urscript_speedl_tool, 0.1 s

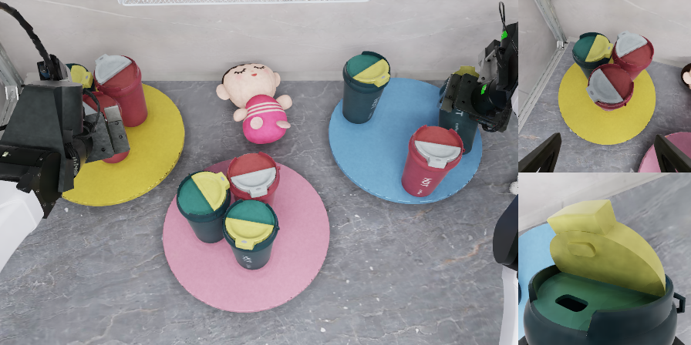R 365 774 592, -15 89 44, 93 27 -24, 77. L -289 631 453, -18 67 72, 97 -1 25, 93. Camera 866, -2 86 51, 100 2 0

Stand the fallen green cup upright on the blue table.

speedl(in_tool([-0.102, 0.017, 0.061, 0.01, -0.19, 0.11]), a=5) # right
rq_move(108) # right
speedl(in_tool([0.000, 0.000, 0.000, 0.00, 0.00, 0.00]), a=5) # left
rq_move(0) # left
